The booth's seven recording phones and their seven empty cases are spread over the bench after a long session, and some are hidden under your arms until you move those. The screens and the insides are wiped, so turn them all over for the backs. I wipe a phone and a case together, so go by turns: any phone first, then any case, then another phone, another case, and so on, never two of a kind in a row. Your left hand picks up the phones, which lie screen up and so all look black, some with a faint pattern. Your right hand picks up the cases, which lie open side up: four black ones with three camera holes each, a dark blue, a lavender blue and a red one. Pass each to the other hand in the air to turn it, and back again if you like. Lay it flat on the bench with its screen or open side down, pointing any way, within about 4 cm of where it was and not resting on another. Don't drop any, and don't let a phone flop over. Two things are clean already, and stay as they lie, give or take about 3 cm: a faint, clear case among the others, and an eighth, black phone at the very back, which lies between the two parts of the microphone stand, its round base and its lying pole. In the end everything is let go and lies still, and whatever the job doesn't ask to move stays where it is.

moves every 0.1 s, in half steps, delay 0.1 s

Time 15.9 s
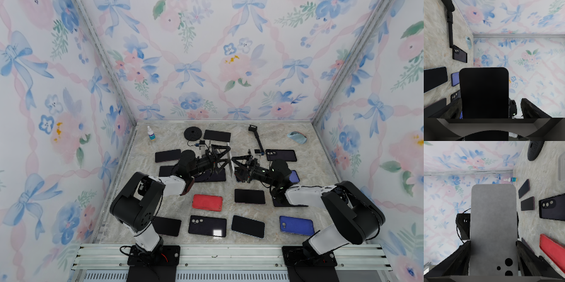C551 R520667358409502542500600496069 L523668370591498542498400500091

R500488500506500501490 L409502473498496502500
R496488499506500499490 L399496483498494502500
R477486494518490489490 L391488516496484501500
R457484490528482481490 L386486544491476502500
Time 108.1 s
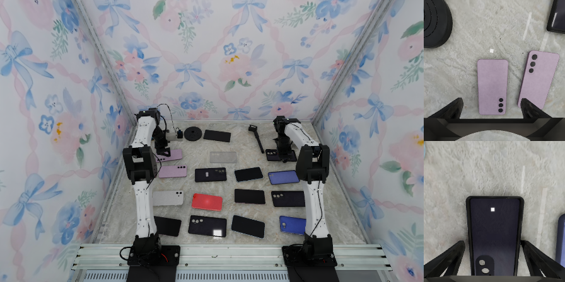C551 R599717405526597501495502400091 L442710404526596502517497402091

R500506498 L500494502
R500506498 L500496500
R500506498 L498496502
R500504498 L498496500
R500504498 L500496502
R500504500 L500496500
R500504500 L500496500
R500504500 L500496500
R500504500
hold
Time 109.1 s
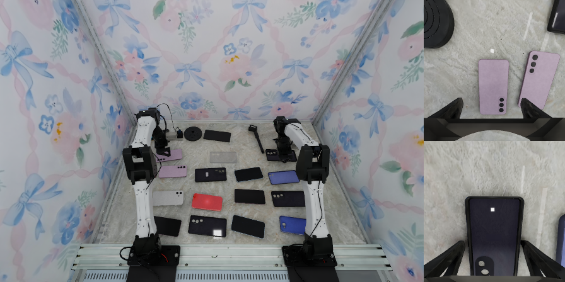C551 R599718405526597501495502400091 L442709404526596502517498402091

R500504500
R500504500
hold
hold
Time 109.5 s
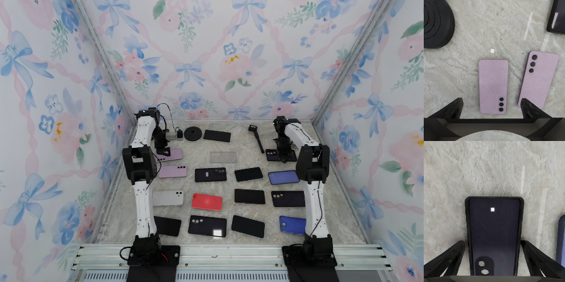C551 R599717405526597501495502400091 L442709404526596503517498402091

hold
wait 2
R500504498
R498504498
hold
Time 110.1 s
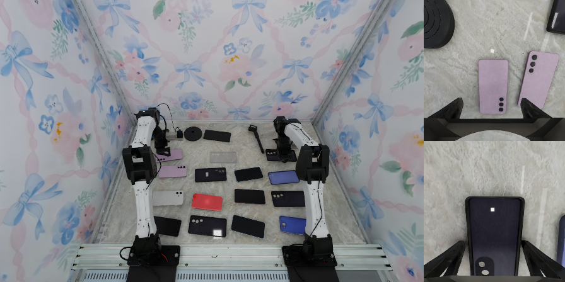C551 R599718405526597500495502400091 L442709404526596502517498402091

hold
hold
R500502498500500500460
R500502498500500500460
R500502498500500500460
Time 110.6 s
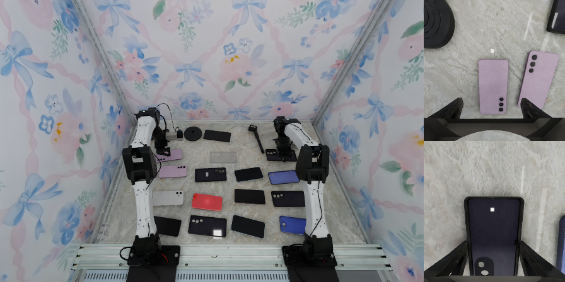C551 R599718405526597500495502400076 L442709404526596502517498402091

R500502498500500500460
R500500498500500500460
R500486498 L507496495499496496500
R498472498 L516494489498492491500
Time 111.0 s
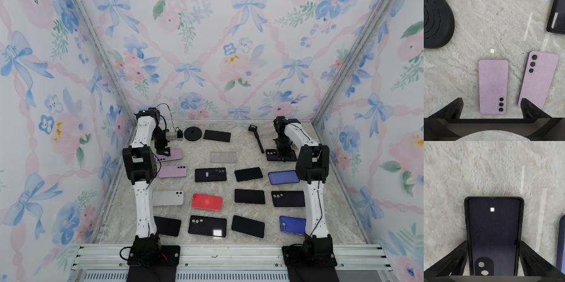C551 R599718405526597500495502400076 L442709404526596502517498402091

R496434497502500502490 L542482471492478476500
R494398499504498503490 L564468461491466462500
R477382494519492510490 L584456453489454449500
R463386481528486515490 L600450456489448441500
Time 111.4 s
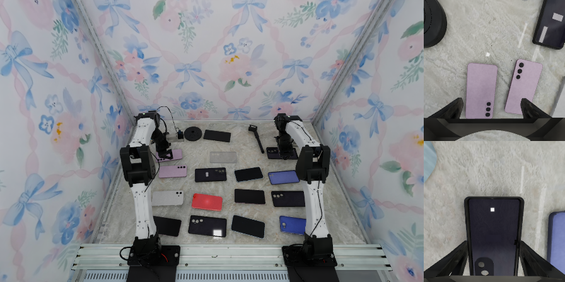C551 R599711405526597501495502400076 L447708397535594499528489405091

R439392466538476524490 L610448458489444437500
R423382488559468532490 L615450463488444435500
R406384501573462536490 L615450463488442433500
R398390511578460537490 L611446470488442433500
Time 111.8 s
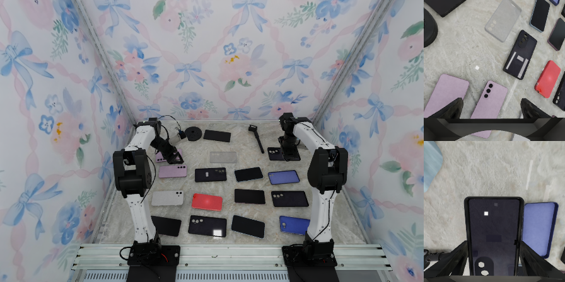C551 R593698392515598516504515401076 L465701383561579505550467419091

R395396517580458540490 L609442472489442431500
R395398519580458540490 L608438478491442431500
R395396517580458540490 L608436480491442431500
R393392515582458540490 L605432483491442429500
